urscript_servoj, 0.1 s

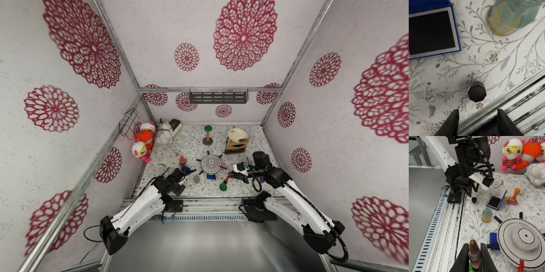R joints 29 44 47 -44 -53 -36, 109 -87 264, 2 92 -40, 100 1 6, 12. L joints -40 40 30 -66 0 -2, 100 223 75, 20 -16 -97, -61 -79 0, 43. Camera -129 58 897, 64 0 -77, -1 -100 -1
servoj([0.5059, 0.7613, 0.8227, -0.7633, -0.9310, -0.6310]) # right
rq_move(222) # right
servoj([-0.6905, 0.6970, 0.5273, -1.1536, -0.0049, -0.0384]) # left
rq_move(135) # left

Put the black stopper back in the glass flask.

servoj([0.5059, 0.7618, 0.8222, -0.7630, -0.9331, -0.6342]) # right
rq_move(255) # right
servoj([-0.6915, 0.6961, 0.5246, -1.1479, -0.0039, -0.0437]) # left
rq_move(133) # left
